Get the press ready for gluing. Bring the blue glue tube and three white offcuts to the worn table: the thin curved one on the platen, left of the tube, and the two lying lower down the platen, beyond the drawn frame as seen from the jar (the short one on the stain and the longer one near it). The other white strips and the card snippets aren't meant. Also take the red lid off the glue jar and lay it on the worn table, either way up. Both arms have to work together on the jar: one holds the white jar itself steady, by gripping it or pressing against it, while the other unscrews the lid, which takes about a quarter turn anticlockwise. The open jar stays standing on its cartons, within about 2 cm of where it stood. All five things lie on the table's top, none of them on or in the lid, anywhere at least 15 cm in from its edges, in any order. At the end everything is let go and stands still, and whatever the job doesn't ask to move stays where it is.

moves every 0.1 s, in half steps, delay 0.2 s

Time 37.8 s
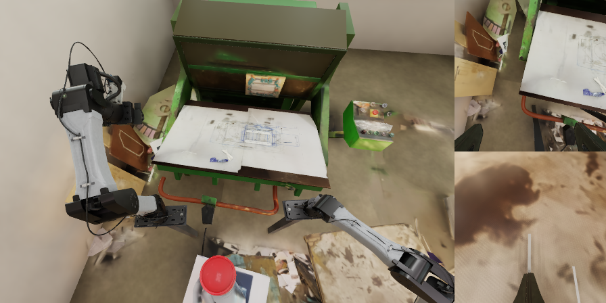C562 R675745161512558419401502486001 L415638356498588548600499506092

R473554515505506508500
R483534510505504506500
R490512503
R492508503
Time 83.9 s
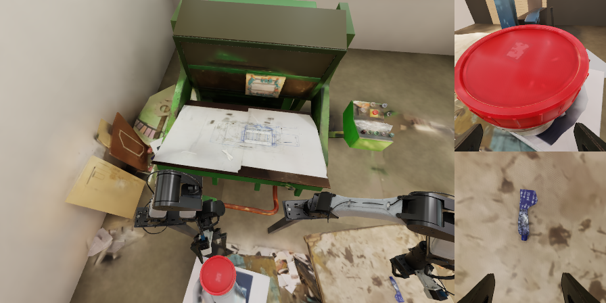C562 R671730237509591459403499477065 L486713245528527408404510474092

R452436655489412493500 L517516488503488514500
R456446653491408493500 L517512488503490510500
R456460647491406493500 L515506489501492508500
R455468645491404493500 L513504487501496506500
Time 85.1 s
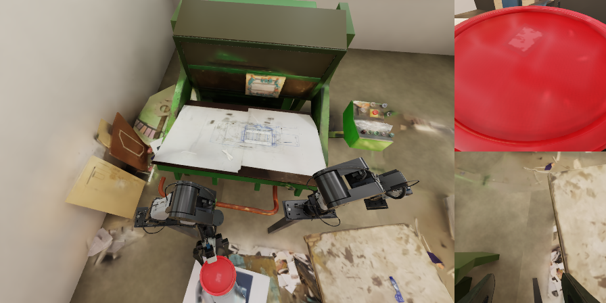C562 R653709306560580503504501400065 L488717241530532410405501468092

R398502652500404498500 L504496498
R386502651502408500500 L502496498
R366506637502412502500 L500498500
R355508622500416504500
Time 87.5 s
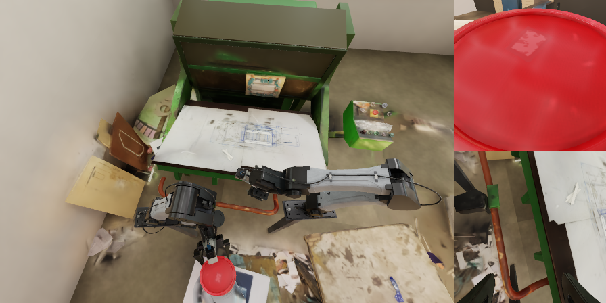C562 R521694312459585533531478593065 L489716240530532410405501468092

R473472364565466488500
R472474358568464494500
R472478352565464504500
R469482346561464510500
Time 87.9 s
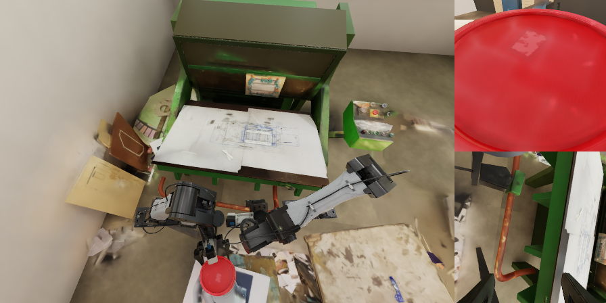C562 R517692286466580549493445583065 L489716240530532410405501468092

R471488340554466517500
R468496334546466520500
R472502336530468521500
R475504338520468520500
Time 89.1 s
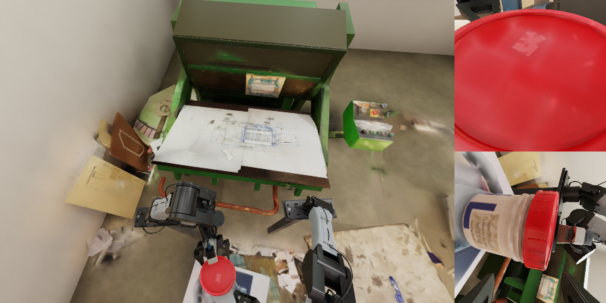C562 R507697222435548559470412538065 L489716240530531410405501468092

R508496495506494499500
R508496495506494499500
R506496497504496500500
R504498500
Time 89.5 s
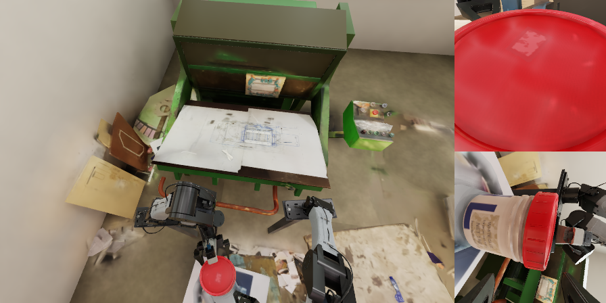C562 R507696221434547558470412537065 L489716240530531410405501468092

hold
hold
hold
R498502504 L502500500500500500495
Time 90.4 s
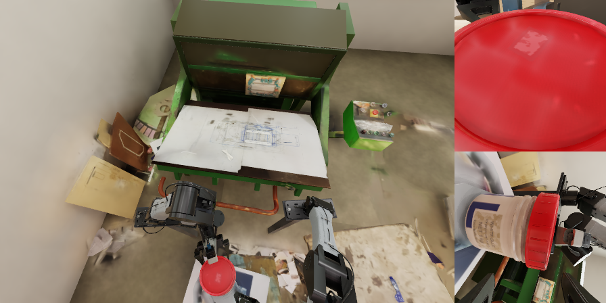C562 R507698221432546558469411534065 L489716240530531410405501468089

R469496531499502506500
R475486529
R478478520494502505500
R481474516494502503500
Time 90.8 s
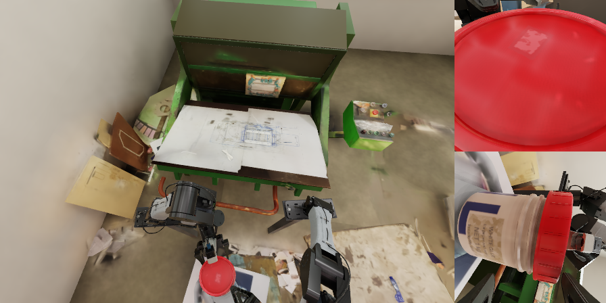C562 R504702225432544559470410532065 L489717240530531410405501469087

R485470513492502505500
R489468509492502505500
R491468507490502505500
R491470507490502505500
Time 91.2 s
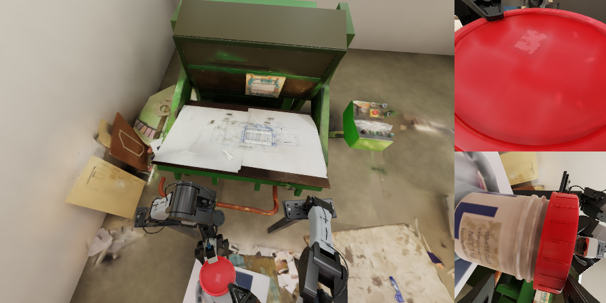C562 R503703226432543559470410531065 L489717240530531410405501469087

R491468507490502505500
R493472507492504505500
R496486504
hold
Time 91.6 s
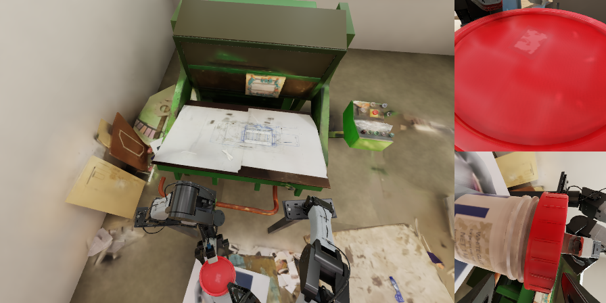C562 R502701227431544558471410533065 L489717240530531410405501469087

hold
hold
R500504500500500500495
R498506500500500500495
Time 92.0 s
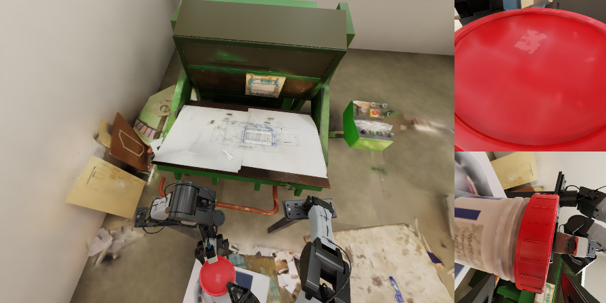C562 R501699227431544558472410535065 L489717240530531410405501469087

R498506502500500500490
R498506502502500498490
R500506502502500498490
R500504502502500498490
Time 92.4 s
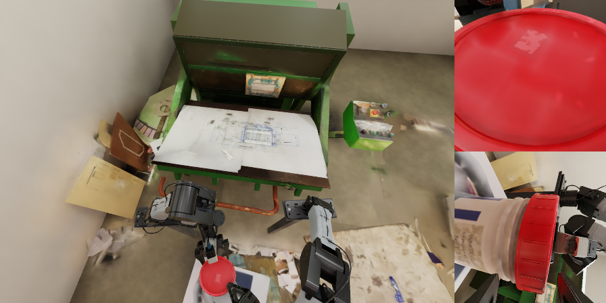C562 R501700227431544558473411535055 L489717240530531410405501469087

R500504502502500498490
R500504500502500498490
R500504500502500498490
R500504500500500500490
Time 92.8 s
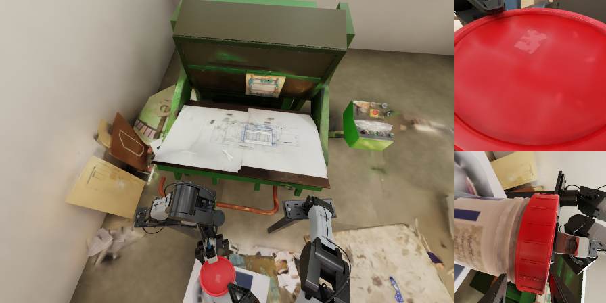C562 R501700227431544558473411535040 L489717240530531410405501469087

R500504500500500500490
R500504500502500498490
R500504500502500498490
R500506500500500498490
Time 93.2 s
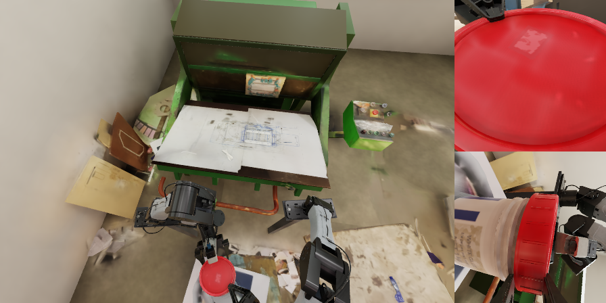C562 R501699227431544558473410535027 L489717240530531410405501469087

R500508500500500498490
R500508502502500498490
R500510502502500498492
R500512502502500496495
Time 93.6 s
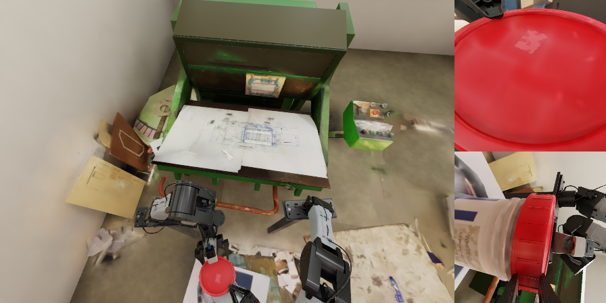C562 R501699227431543558473410535019 L489717240530531410405501469087

R500512502502500496495
R500512502
R500514502502500496524 L502500500500498500495
R502514502502500496524 L502500500500498500505
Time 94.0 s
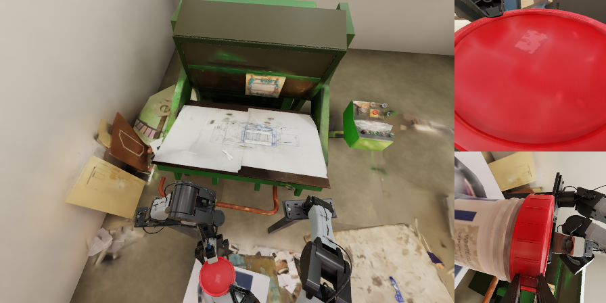C562 R501698227431543558473410535017 L489717240530531410405501469087

R502512504502502496513
R504510504
R502510502
R502508500
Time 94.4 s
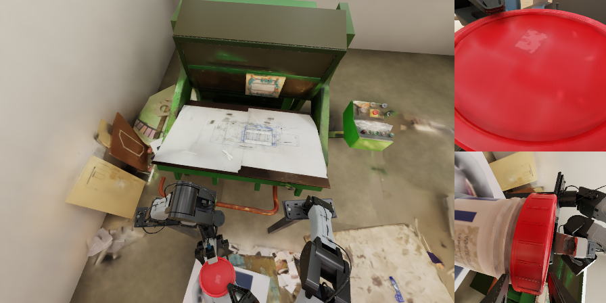C562 R501699227431544558473411536039 L489716240529531410405501469086

R502506502502496500500
R500506502502492502500 L500502502
R503502506504488502500 L500504502
R502492502500486502500 L500504502
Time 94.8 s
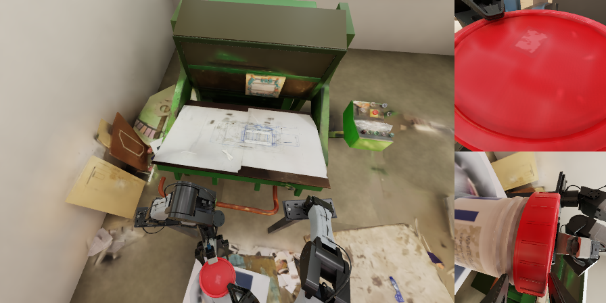C562 R501700227431544557472411536039 L489716240529531410405501469085

R502490504500488498500
R502490504500488496500
R502492504500490496500
R504492504500494496500
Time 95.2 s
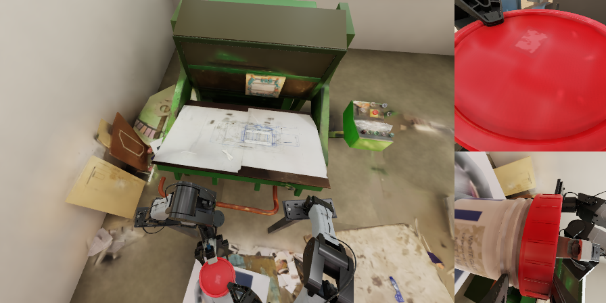C562 R501701227426542553473410533040 L489716240530531410405501469085

R504492504
R502492504
R502492504
R502492502
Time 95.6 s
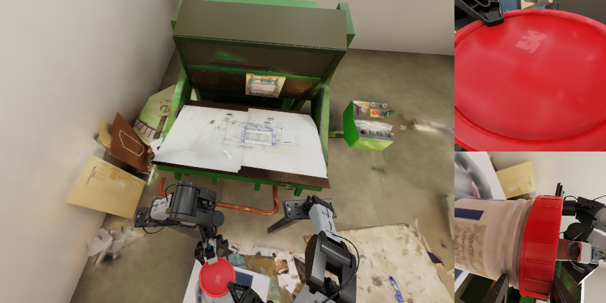C562 R501701228425542551471410531040 L489716240530531410405501469085

R502492500
R500492498
R500492498
R500492498
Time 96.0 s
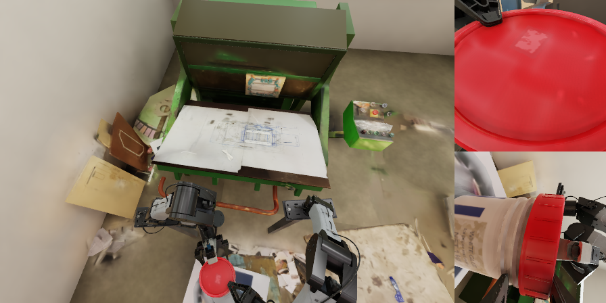C562 R501701228425543550470410531040 L489716240530531410405500469085

R500492498
R498492498
R498492498
R498492498
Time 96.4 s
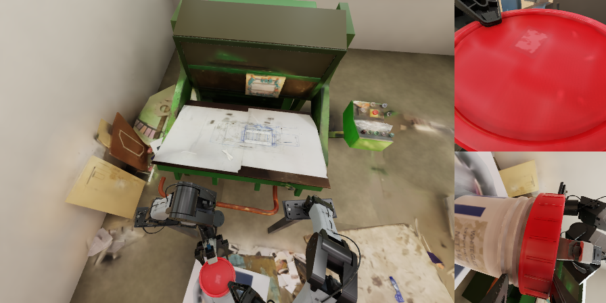C562 R501701228426544550469411533040 L489716240530531410405500469085

R498494498
R498494498
R498494498
R498494498
R498496498
R498496498
R500496498
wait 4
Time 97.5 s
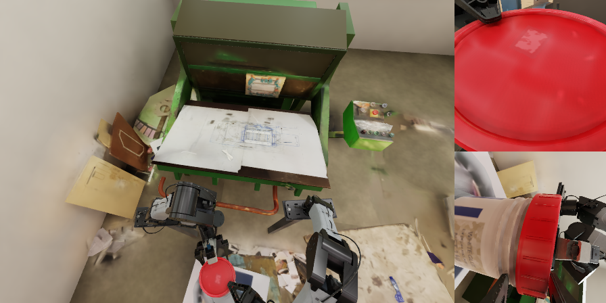C562 R501700228425543550470410533040 L489716240530531410405501469085

R502498498500500500495
R504496498500500500495
R502496498500500500490
R500496496500500500490
R500496496500500500490
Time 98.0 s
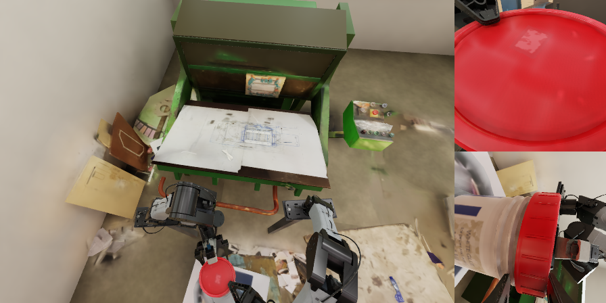C562 R501700228425543551470410532034 L489716240530531410405501469085

R499498494498500500490
R499498494498500500495
R500498496498500500495
R500498496498500500495
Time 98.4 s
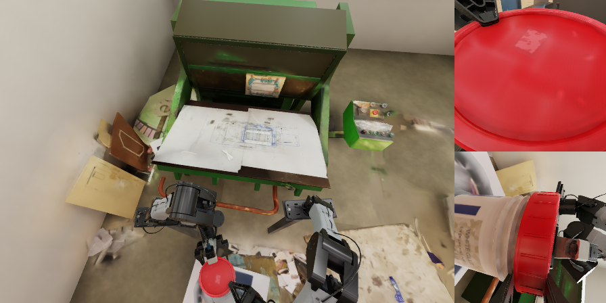C562 R501700228425543551470410532029 L489716240530531410405501469085

R500500496498500500505
R500500496
R500500496
R500500496
R500500496
R500500496
R500500496
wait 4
R498500504
R499498508
R499498512
R498498518
R500498520502494500500
R502498522502488502500
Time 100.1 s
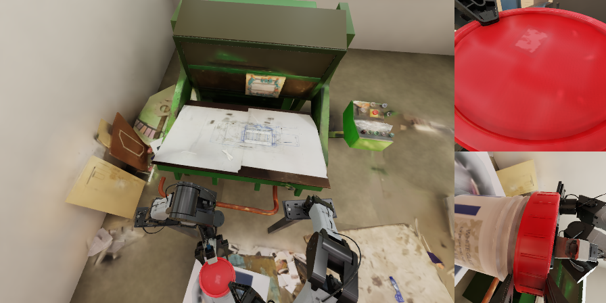C562 R501700228426544550470411533029 L489716240530531410405501469084

R504500526504478502500
R507500531508470503500
R510502539514462501500
R512506545520456498500
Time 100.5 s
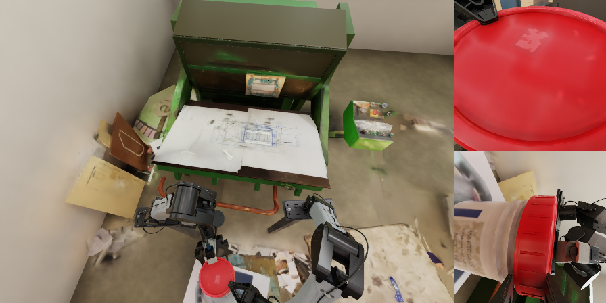C562 R501700228420543541472411537029 L489717240530531410405501469084

R513508549528452495500
R513510551532450495500
R511512551536450497500
R509516551536450499500
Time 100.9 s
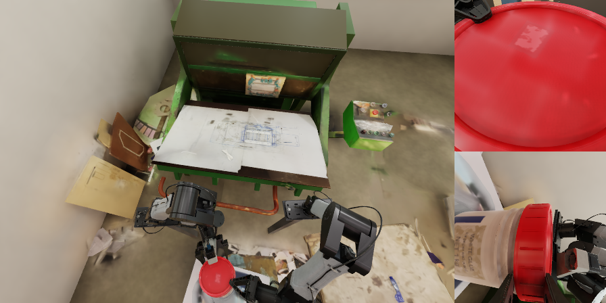C562 R502699230409538519471412538029 L489717240530532410405501468082

R505518552536450501500 L498496498
R503520554534450503500 L498496498
R501522556535452505500 L496496498
R500524558533454505500 L496494496
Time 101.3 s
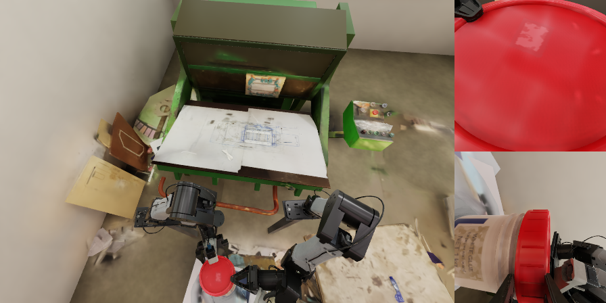C562 R503698232406533493466411529029 L489717240531532411406501467082

R498526560531454507500 L496494496
R496528563529456507500 L496494496496504498500
R494532565529460509500 L495494494496506498500
R490534563529462511500 L495494494496506498500
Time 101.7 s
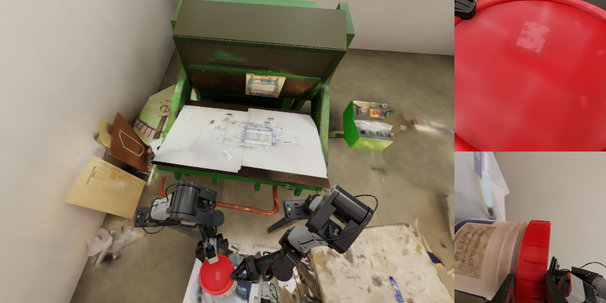C562 R503698233411529465463409519029 L489717241532533411406501467083

R486534566529464513500 L497494494496506498500
R482534568528466515500 L497494494496506498500
R480532566526470516500 L499492494496506498500
R478532564524476518500 L499492494496504498500
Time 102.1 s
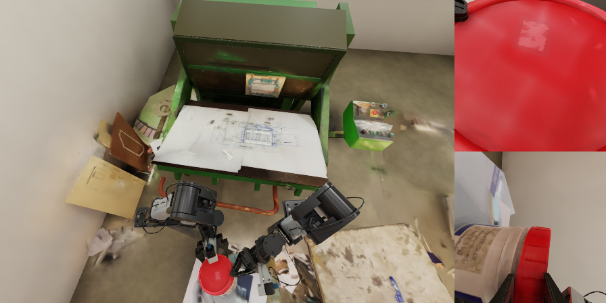C562 R503698235424525440463408509029 L489717241532533411406501467083

R475528559522488516500 L499492492496506496500
R473526551519496514500 L499492490496506496500
R470524549519506510500 L499490490495508494500
R470524547517514510500 L497490490495508494500
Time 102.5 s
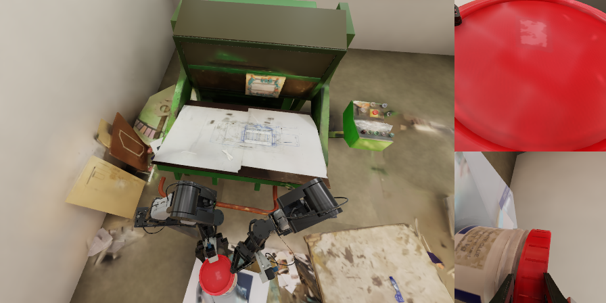C562 R503699237439522424467406500029 L489718241532533411406500466083

R470522547515518509500 L497490490497508494500
R470522547515522507500 L497492490498508496500
R470522547515522505500 L499492492498506496500
R470522547513522505500 L499492492498506496500
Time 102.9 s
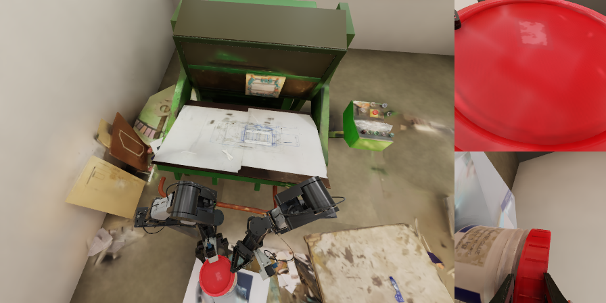C562 R503699237442521421469405497029 L489717241532533411406500466082

R472522545512522503500 L499494492498506496500
R472522545512524503500 L497494494498506496500
R474522543510524503500 L497494494
R474522543510524501500 L497494494
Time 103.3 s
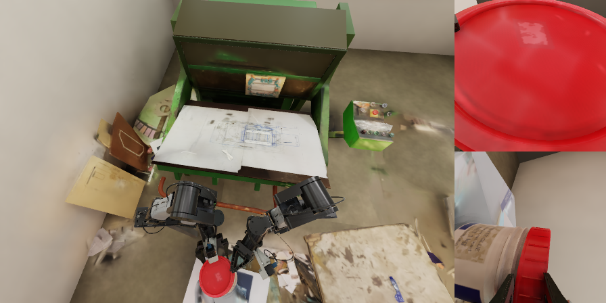C562 R503699238442521421471404496029 L489717241532532411406500467082

R476522540510522499500 L499494494
R478522538510522497500 L500496496
R478522538508522497500 L500496496
R480522538508522497500 L500496496
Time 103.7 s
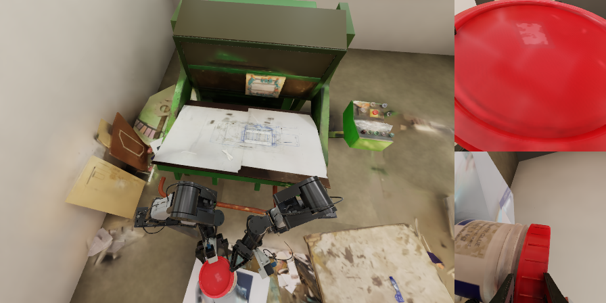C562 R502699238441520422473404495029 L489717241531532411405502468082

R479522536508522497500 L500496496
R479522536508522497500 L500496496
R479522536508522497500 L500496496
R479522536508522497500 L500496496
R479522536508522497500 L500496496
R479522536508522497500 L500496496
R479522536508522497500 L500496496
R479522536508522497500 L500496496
R500500500500500500500 L500500500500500500500
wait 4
R502502498500502500518
R505504493500502500518
R507506493502508496510
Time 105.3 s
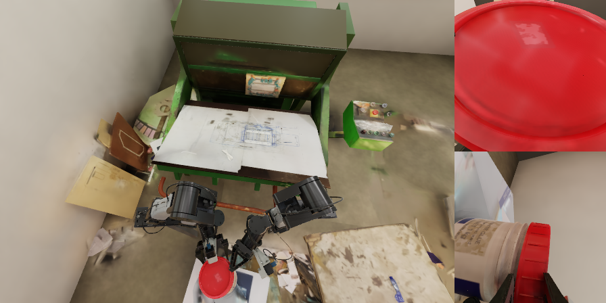C562 R502699238441520422474404495032 L489717240531532410405502468082

R511510493503514492500 L500502504
R513510493507530485500 L502502504
R518508496508546481500 L505504506
R518506498508556479500 L505504506
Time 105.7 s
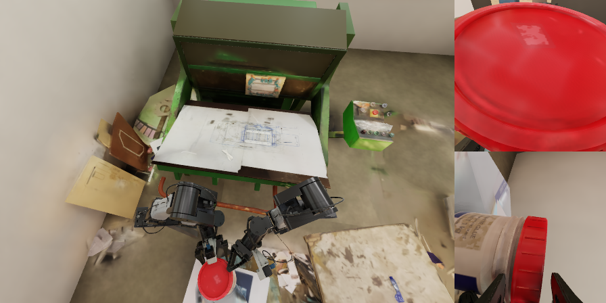C562 R500698239436521426474403495045 L489717240529531409405502470082

R518504500506562477500 L505504506
R514500503504562480500 L503504506
R508490501501562486500 L498502504
R500478498495552492500 L494500501
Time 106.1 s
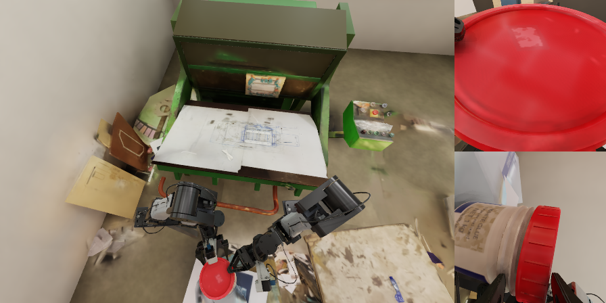C562 R502701238421536451462408493045 L490717240531532410405502468082

R502478496491540495500 L492498499
R503478494488524499500 L492498499
R505478489486512501500 L492498499
R506482483486502501500 L494500499
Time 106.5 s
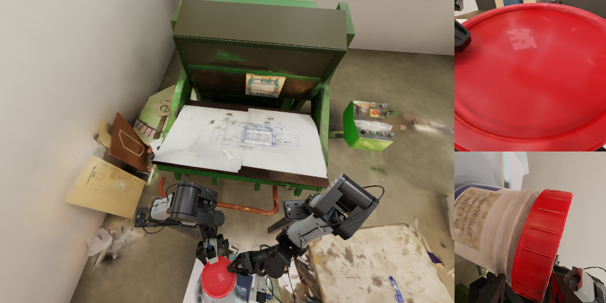C562 R501702240413544477456410498045 L490717240531532411405502468082

R510484477486494501500 L494500499
R511486473488490501500 L494500499
R513488469488488499500 L494500499
R513490471488488499500 L496500500
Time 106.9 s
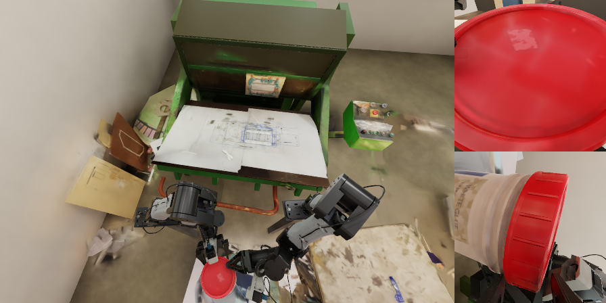C562 R500701242411542484457410501045 L490717240531532410405502468082

R512494475490488499500 L496500500
R510498481494490499500
R509500485496492498500
R507500491
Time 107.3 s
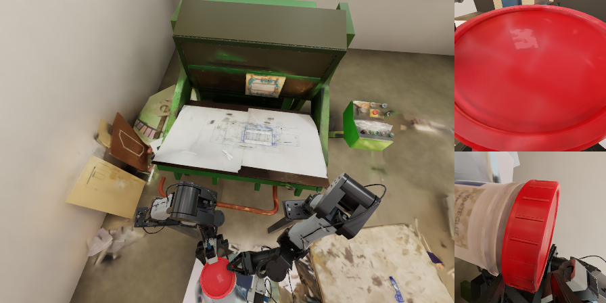C562 R501700240411541481458410504045 L489717240530531410405502469082

R506502497
R502504500
R502504502
R502504504
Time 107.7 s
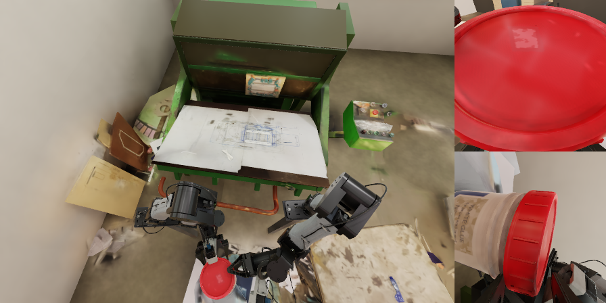C562 R501699238412541477457410505045 L489717240530531410405502469082

R502504504
R502504504
R502504504
R502504504
R502504504
R500504504
R500504504
R500504502
R502506502500498502500
R504510502497496506500
R506514499497494508500
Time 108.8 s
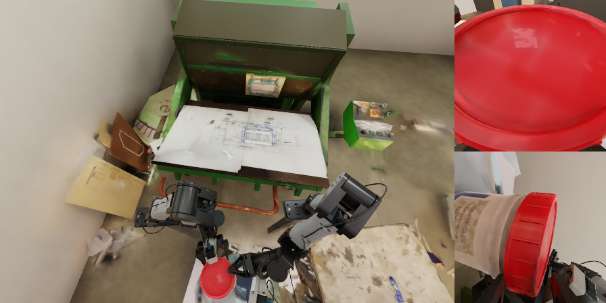C562 R502699238412541476457410505045 L489717240530532410405502469082

R508528501503494506500
R506534501508494501500
R506534501510496497500
R504534502511496493500
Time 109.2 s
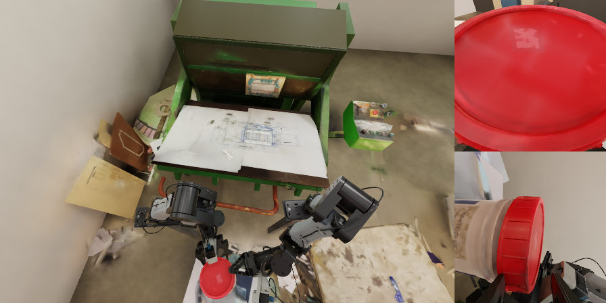C562 R502697238409531472465407511045 L489717240530531410405502469082

R504532502511498493500
R504532502511498493500
R504532502511498493500
R502528502509498493500
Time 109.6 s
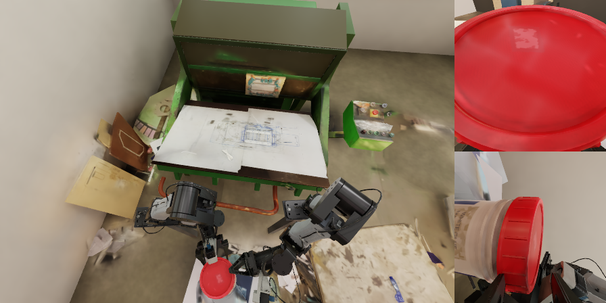C562 R502697238409530472466407511045 L489717240530531410405502469082

R500518502506498495500
hold
hold
R496498502
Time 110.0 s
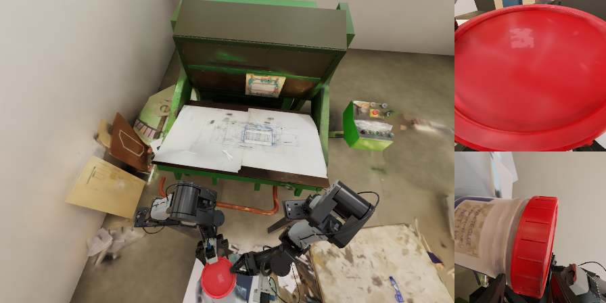C562 R503701238411535472462408506045 L489717240531532410405502468082

R496498502
R498498502
hold
R498496500
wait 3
R500498500500500502495
R502500500500500502495
R504502500500500500490
R504506502502500500490
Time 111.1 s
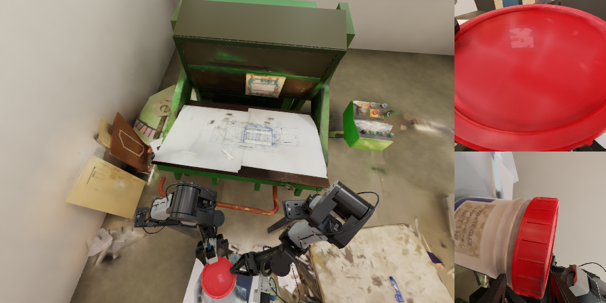C562 R503701238411534471462408506042 L489717240531532410405502468082

R502506504502502500490
R502504504502502500490
R502502504500502500490
R502500504500502500490
